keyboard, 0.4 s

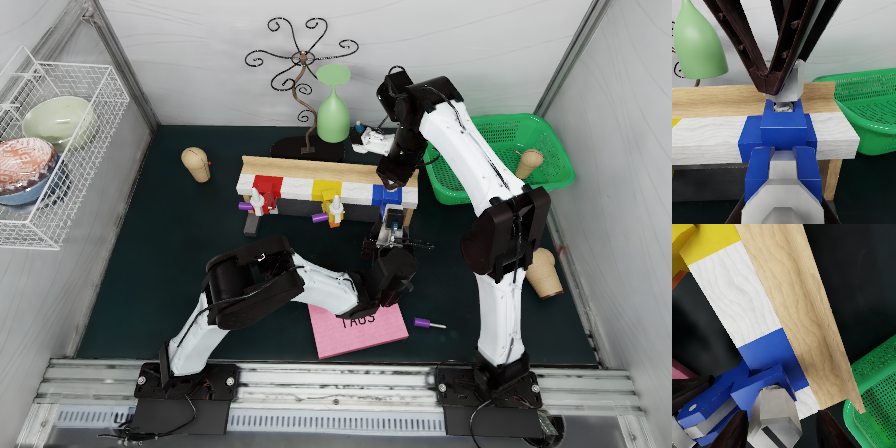R 127 648 541, -8 98 16, 50 -10 86, 47. L 116 716 471, 11 10 99, 99 3 -11, 32. Camera 861, 0 84 54, 100 0 0

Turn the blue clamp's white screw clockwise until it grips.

R> d1 w1 i1 q18 l3 x10 L> x32
